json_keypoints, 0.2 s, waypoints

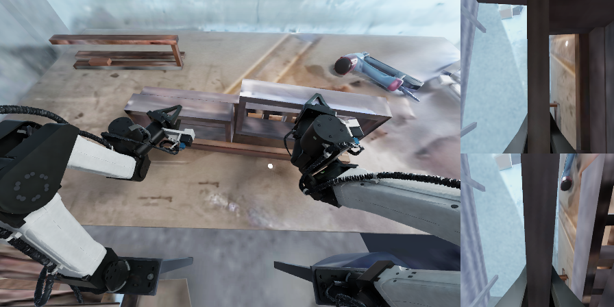R 417 -197 250, 95 -31 4, 6 5 -100, 19. L 460 198 157, 84 -54 2, 3 0 -100, 19. Camera 64 11 570, 50 3 -87, 4 -100 -1
{"right": {"points": [302.9, -160.0, 245.2, 415.9, -197.6, 269.4, 418.2, -195.7, 230.5]}, "left": {"points": [358.7, 263.2, 153.8, 460.1, 198.1, 137.4, 459.0, 198.3, 176.3]}}

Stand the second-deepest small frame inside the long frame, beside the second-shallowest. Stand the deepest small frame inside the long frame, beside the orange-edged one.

{"right": {"points": [299.5, -161.4, 259.7, 411.8, -198.6, 282.2, 414.6, -196.6, 262.5]}, "left": {"points": [354.5, 269.7, 171.5, 455.1, 203.7, 176.4, 452.3, 203.9, 196.2]}}
